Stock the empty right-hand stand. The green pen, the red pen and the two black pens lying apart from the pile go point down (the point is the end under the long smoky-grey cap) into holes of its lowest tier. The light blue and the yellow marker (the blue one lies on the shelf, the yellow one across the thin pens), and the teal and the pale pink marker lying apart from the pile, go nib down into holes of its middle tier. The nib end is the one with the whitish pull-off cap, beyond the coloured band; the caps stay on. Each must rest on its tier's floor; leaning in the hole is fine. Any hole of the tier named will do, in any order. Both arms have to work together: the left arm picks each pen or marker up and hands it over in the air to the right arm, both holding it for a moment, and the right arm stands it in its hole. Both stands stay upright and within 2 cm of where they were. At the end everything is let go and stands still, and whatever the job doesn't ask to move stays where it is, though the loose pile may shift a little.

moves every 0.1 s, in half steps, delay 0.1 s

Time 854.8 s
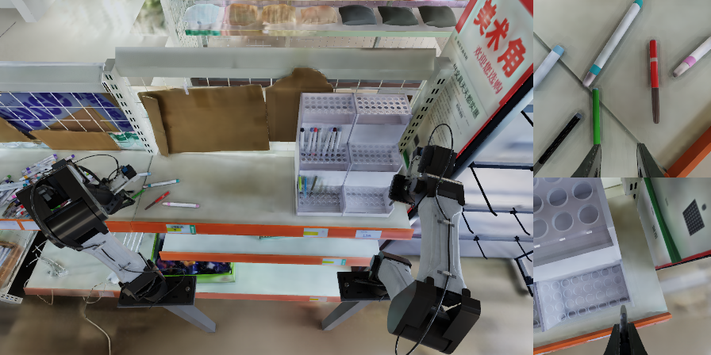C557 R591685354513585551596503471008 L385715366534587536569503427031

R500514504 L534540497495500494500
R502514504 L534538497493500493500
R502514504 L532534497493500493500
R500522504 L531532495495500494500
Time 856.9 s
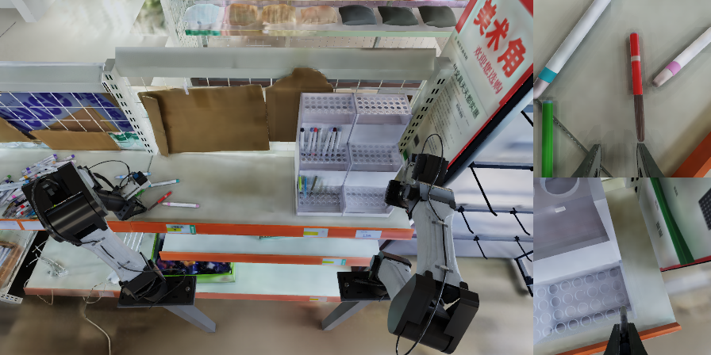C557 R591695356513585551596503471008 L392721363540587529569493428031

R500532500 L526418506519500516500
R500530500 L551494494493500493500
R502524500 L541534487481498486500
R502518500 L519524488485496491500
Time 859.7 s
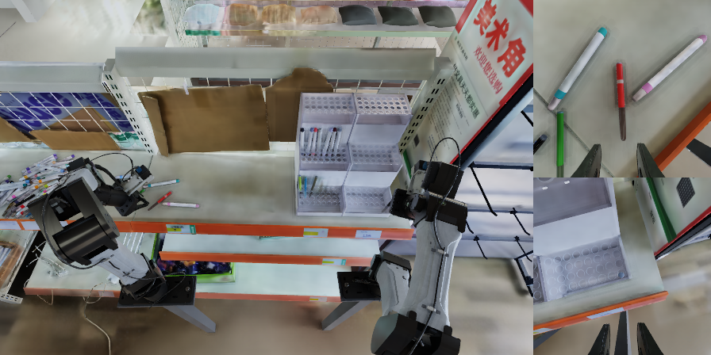C557 R588684343513585552596503471024 L398712363536587534569500428032

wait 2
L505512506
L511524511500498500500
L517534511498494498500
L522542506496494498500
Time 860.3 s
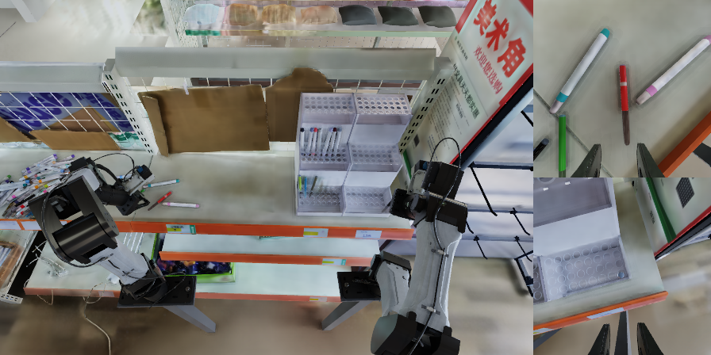C557 R588683343513585552596503471024 L398713364535587535569501428032

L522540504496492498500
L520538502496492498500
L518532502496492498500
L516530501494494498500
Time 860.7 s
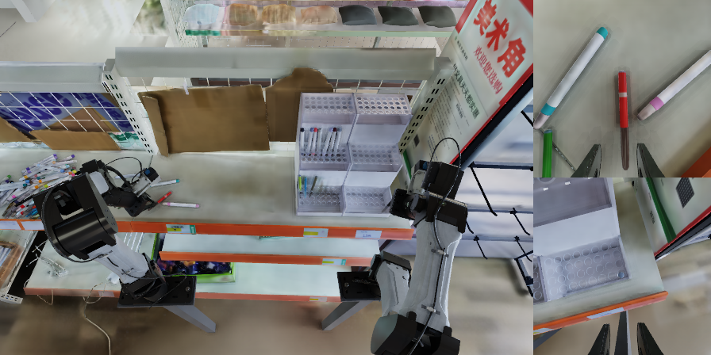C557 R588683343513585552596503471024 L401719366534587536571501429032

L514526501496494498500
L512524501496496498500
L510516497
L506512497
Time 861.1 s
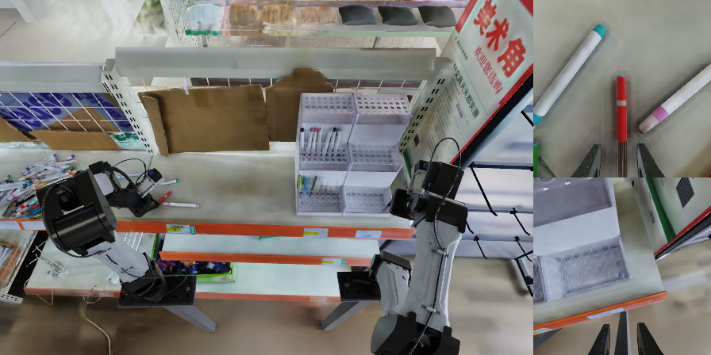C557 R588683343513585552596503471024 L402723367534587535572500431032

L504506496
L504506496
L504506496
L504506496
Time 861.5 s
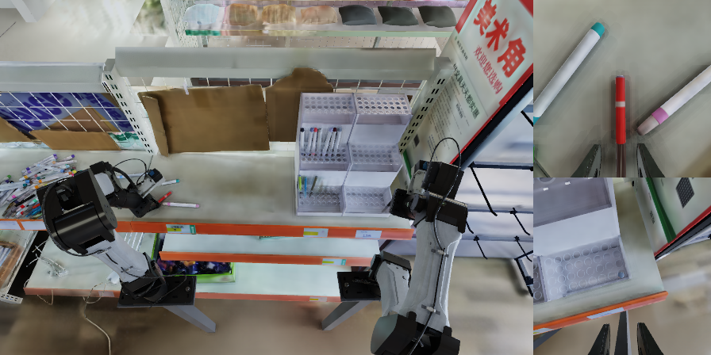C557 R588683343513585552596503471024 L403723367535587535572499431032

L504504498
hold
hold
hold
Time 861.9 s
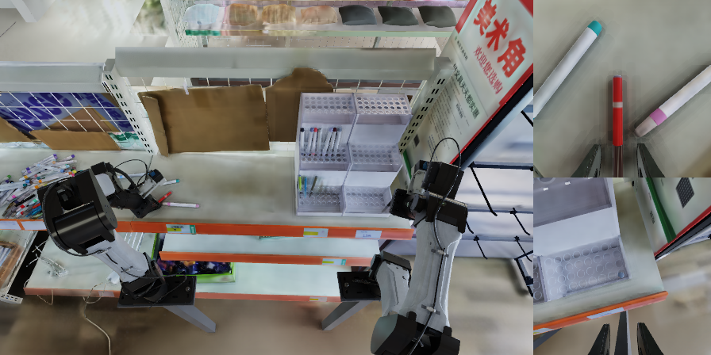C557 R588683343513585552596503471024 L403724367535587535573499431032

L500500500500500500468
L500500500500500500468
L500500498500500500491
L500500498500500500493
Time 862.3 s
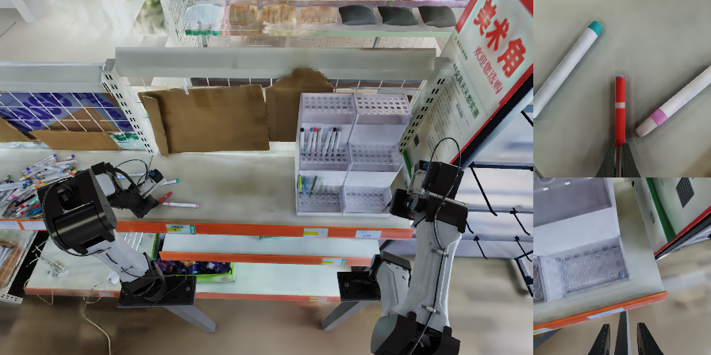C557 R588683343513585552596503471024 L403724367534587535573499431007

L500500498500500500493
L500500498500500500493
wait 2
R473492508502496504510
R447486514503492508510
R410474522505490514505
R392470525506494521500
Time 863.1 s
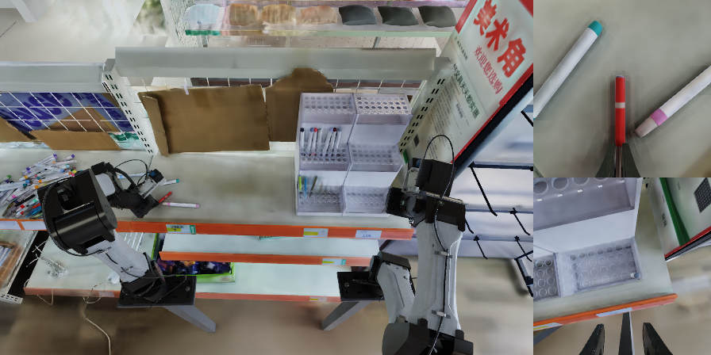C557 R581682345507584554598505479034 L403724367534587535573499431007

R375464528506498527500 L500468500
R365466531505500531500 L502436500
R357464534507500533500 L513388507516502503493
R353464532507500535500 L518348530537506509493
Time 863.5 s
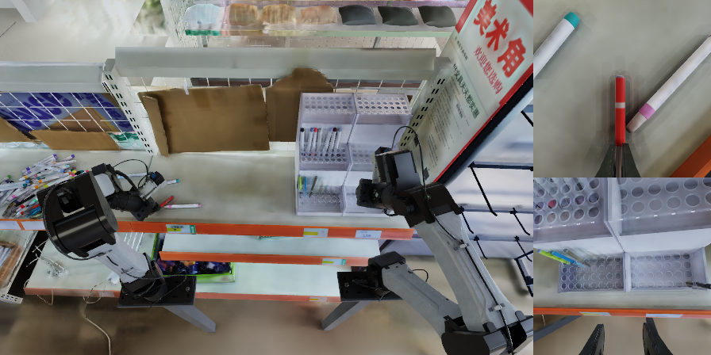C557 R557675349486581557598519497034 L406721362537588529572492431007

R351466524507494539500 L558344527561514509493
R348470517507490541500 L597358518576520502493
R343476507508482543500 L633382495577530490493
R340478498508474545500 L646400480570536482493
